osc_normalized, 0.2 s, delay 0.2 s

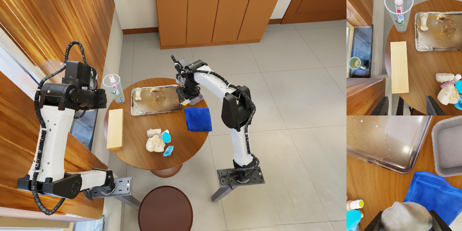R 385 -83 128, 10 15 -98, 35 -93 -11, 50. L 260 274 331, 55 1 -84, 1 -100 0, 43. Camera -193 2 900, 53 -2 -85, -7 -100 -3

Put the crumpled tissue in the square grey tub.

[0.159, -0.084, -0.001, -0.013, -0.023, -0.077, 0.00, 0.000, 0.000, 0.000, 0.000, 0.000, 0.000, 0.06]
